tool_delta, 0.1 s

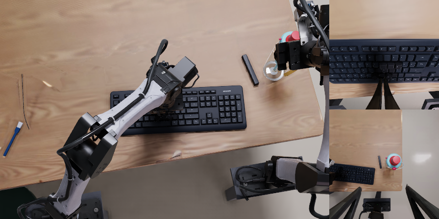R 320 874 410, -7 88 47, 99 -1 17, 92. L -5 1124 344, -1 100 6, 100 0 5, 2. Camera 1185, 0 96 29, 100 0 0

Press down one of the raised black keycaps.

L513500504502498500499
